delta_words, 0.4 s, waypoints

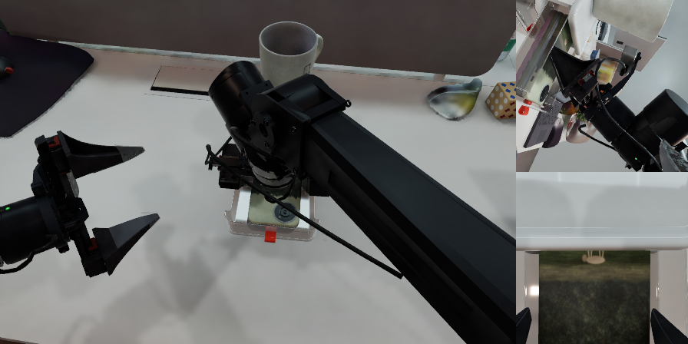R 27 453 319, 6 90 43, 99 -1 -12, 80. L -138 359 239, 82 18 54, -3 -93 37, 88. Camera 601, 0 81 59, 100 0 0

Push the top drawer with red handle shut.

R left 1 up 15 near 3 tipnear 1 open 5 L right 0 tipleft 1 close 1
